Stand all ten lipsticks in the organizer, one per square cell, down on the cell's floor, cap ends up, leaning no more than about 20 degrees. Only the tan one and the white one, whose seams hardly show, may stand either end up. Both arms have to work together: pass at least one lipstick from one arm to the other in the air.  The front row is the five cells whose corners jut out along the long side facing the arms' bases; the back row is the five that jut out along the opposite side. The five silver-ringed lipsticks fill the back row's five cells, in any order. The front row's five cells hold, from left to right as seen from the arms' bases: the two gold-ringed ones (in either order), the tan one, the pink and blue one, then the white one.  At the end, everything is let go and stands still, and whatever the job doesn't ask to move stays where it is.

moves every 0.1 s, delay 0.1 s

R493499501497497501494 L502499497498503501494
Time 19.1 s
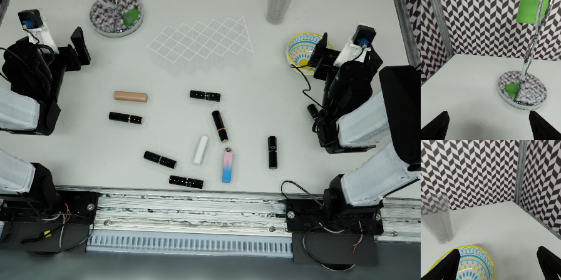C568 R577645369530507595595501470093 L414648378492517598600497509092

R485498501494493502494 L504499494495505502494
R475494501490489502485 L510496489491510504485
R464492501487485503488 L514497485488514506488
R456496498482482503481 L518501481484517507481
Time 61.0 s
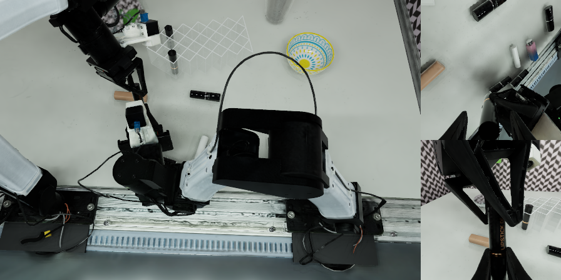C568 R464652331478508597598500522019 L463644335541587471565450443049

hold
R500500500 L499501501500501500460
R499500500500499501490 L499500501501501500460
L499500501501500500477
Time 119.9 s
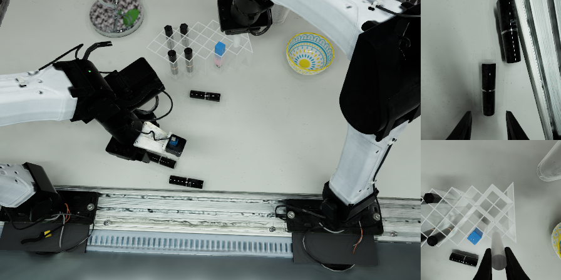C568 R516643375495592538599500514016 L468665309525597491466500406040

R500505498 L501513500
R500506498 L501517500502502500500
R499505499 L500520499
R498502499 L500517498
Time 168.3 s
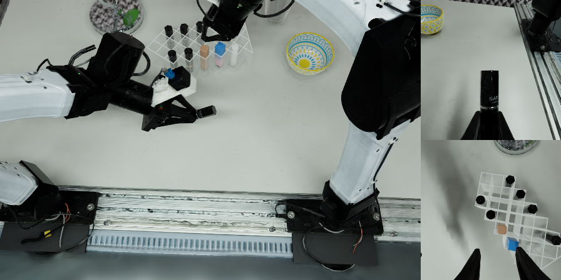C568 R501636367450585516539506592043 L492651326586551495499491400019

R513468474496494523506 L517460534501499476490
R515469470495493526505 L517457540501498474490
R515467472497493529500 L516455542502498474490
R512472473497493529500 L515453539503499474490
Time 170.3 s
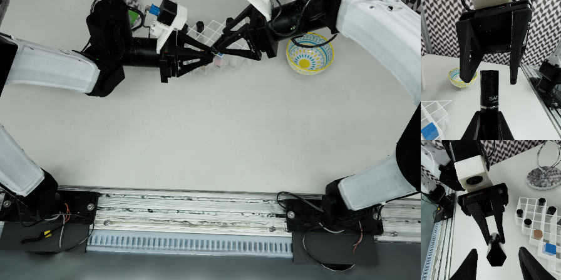C568 R506624351412548505521527594050 L501632349600506501502486401019

R498501501
R499502500
R499502500
R499502499
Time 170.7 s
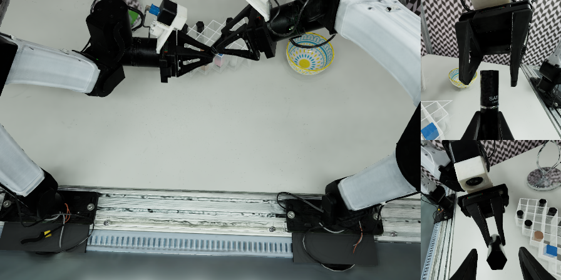C568 R506624351412547505521527594050 L501632349600506501502486401019

R500502499
R500502499
hold
hold
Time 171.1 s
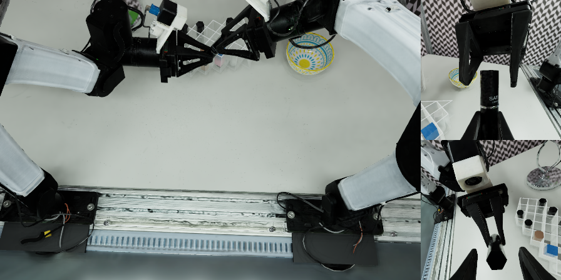C568 R506624351412547506521528594050 L501632349600506501502486401019

hold
R499500499499500500460
R499500500500500500460 L500500500
R500500500500500500477
R500500501500500500490
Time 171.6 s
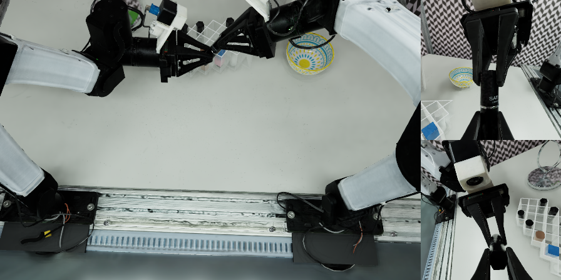C568 R506624351412547505521529594020 L501632349600506501502485401019

R500500501500500500490 L500500500501501500518
R500500501500500500490 L500500500501500500518
L501500499501500500514
L501499499
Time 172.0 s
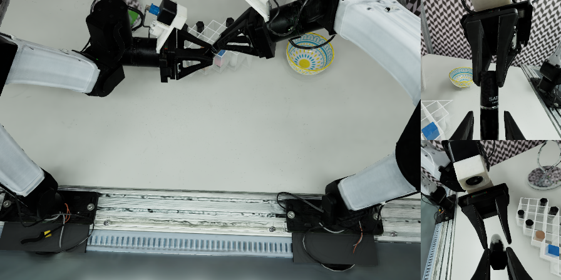C568 R506624351412547505521529593020 L501632349600506501502485401035

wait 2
L496500499
L491500499
R500500506501501497490 L482499498
R499501512501502495490 L474498496
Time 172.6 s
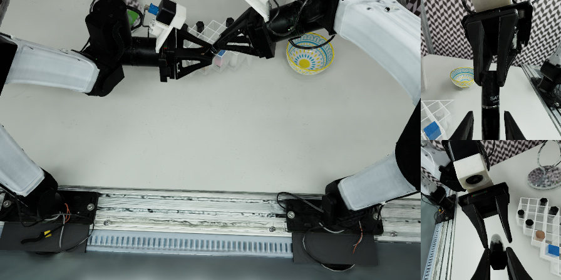C568 R506624351412547505521529593020 L500632349600506502503486401036

R498504525502504490490 L475497494
R497507535503506485490 L480495492
R497510542504508481490 L486497491500503500505
R499514544504510478490 L487499491499503501505
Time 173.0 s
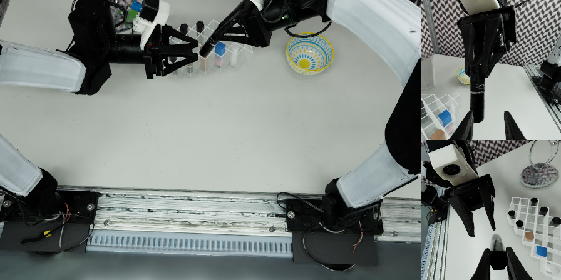C568 R504625359416554508526527593020 L493631351600506504504487401037

R502513535503509480490 L489500492499503501500
R503514535502510480490 L489500492
R504514538502510479490 L489500492
R503512534502509481490 L490500492
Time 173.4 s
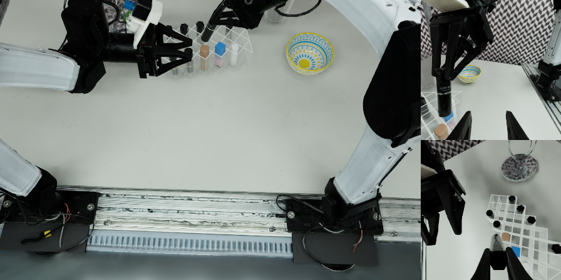C568 R503628369426566514535520592020 L491630350600506502503487401040

R504514536502510480490 L490499492
R505514533501510480490 L491499492
R505513532501509481490 L491500492
R506515526501508483490 L492500493
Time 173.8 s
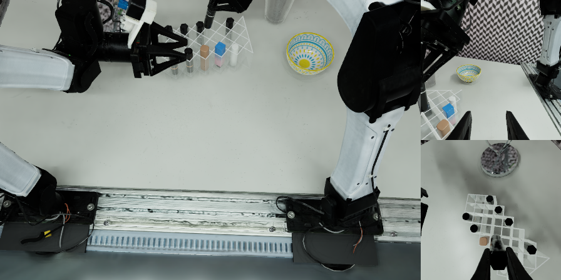C568 R502632383440578521545510589020 L488630350600506502503487401040

R508516518500507485490 L492500493
R507515514500506488490 L493500493
R506512513501506490490 L494500493
R505508510501505492490 L495501493
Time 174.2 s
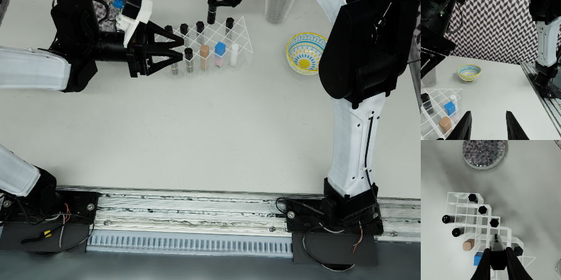C568 R502636388450584523549506587020 L487629350600506502503487401040

R504506508501504494490 L495501493
R503506507502503495490 L494501493
R503507506502502495490 L493500493
R502509507502502496490 L493500494
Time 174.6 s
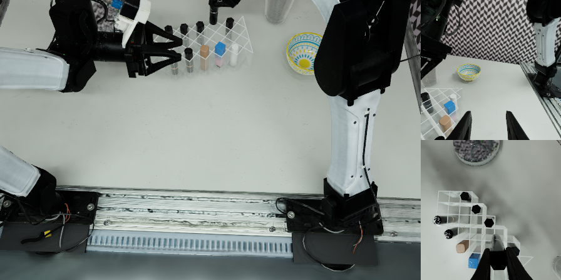C568 R503638390455586524552503586020 L486629350600506502503487401040

R501511507501502496490 L494500494
R501509507501502497490 L495500493
R501506506502502497490 L496500493
R501502505502502498490 L497500493
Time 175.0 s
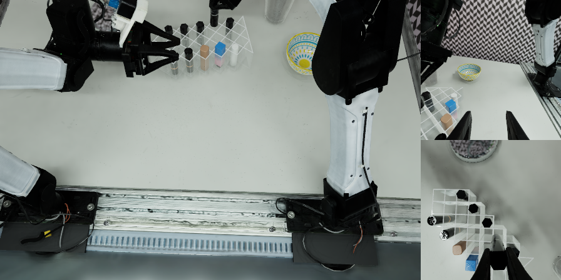C568 R503641391457587524552503585020 L485629350600506502503487401040

R501501505503501498490 L497501494
R501501504502501498490 L497501494
R501501504502501498490 L498501495
R501501503 L499500497
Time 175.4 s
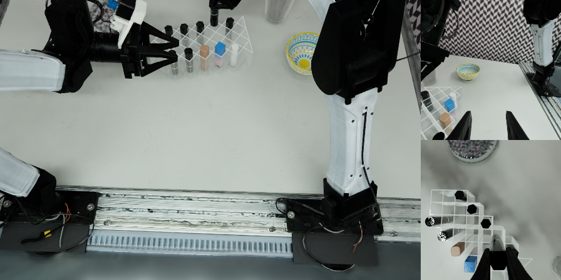C568 R503641392457587525553502585020 L484629349600507501502487401040

R501501502
hold
hold
hold
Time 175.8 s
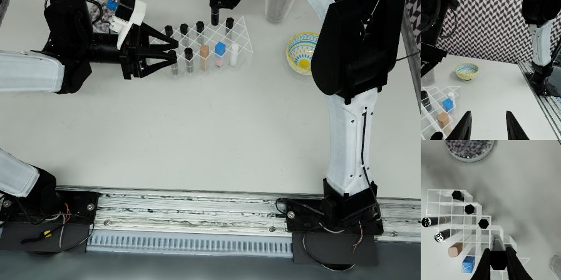C568 R504641392458587526553500585020 L484629348600507500501486401040

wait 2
R500501500
R500502500
R500504500
R500506500
R500508499
R500509499
R500509499
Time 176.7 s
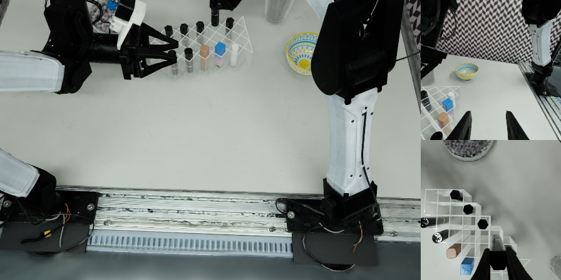C568 R504643392459587526553500585020 L484629348600507500501486401040

R500508500
R500509500
R499508501
R499505501
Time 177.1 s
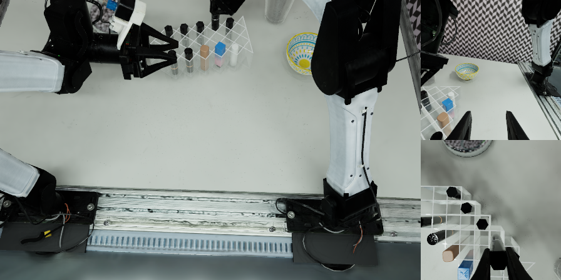C568 R504646392459588525553501585020 L484629348600507500501486401040

R499504501
R499504501
R499503500
R500502499
